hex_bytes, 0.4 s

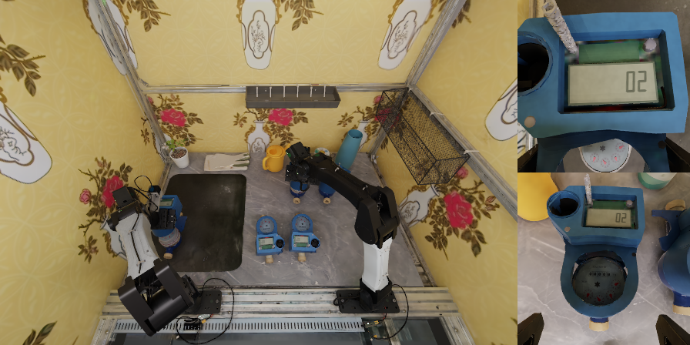R 179 728 586, 10 86 51, 98 -1 -18, 87. L -368 717 382, -3 88 47, 100 1 3, 86. Camera 883, -1 76 65, 100 1 0

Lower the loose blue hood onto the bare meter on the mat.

8008008008008008000007F87F8823803807806316
